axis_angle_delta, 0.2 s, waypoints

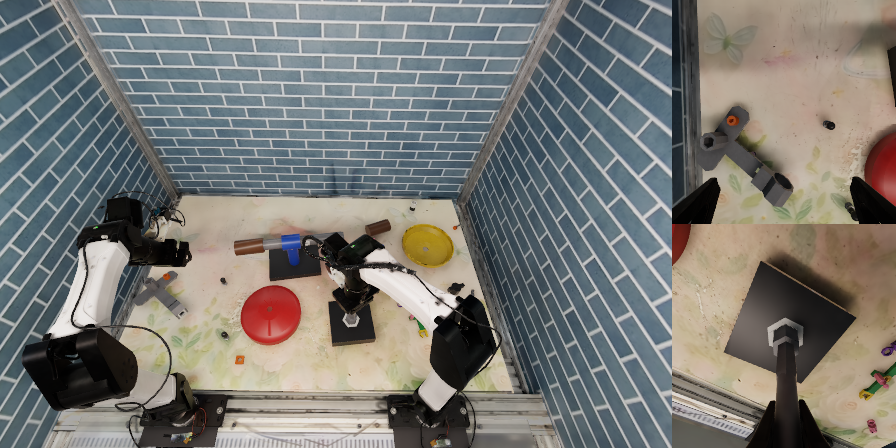R 220 -122 138, -3 -3 -100, 59 -81 0, 15. L 330 376 200, 40 -1 -92, 0 -100 1, 92. Camera -108 -59 899, 63 -1 -78, 0 -100 2

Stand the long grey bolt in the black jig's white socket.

right position: 0.2 0.1 -0.5; rotation: -0.54 0.62 -0.57 0.9; gripper: 0.0
left position: 0.0 0.0 0.0
